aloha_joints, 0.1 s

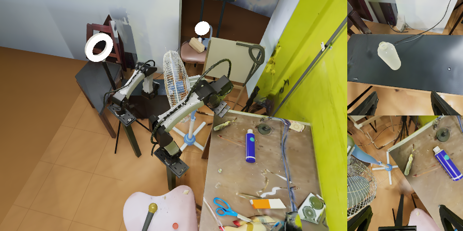R joints -14 76 97 -83 -6 -11, 273 -278 310, 48 -1 -88, -2 -100 1, 93. L joints 12 169 63 58 -36 -24, 381 410 -237, 41 68 -60, 80 -59 -12, 75. Camera -278 -524 1127, 38 37 -85, 70 -71 0
[0.209, 2.955, 1.103, 1.017, -0.625, -0.411, 0.81, -0.236, 1.328, 1.698, -1.451, -0.097, -0.192, 1.00]

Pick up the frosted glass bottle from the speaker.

[0.201, 3.120, 1.242, 1.139, -0.762, -0.501, 0.81, -0.236, 1.328, 1.698, -1.451, -0.097, -0.192, 1.00]
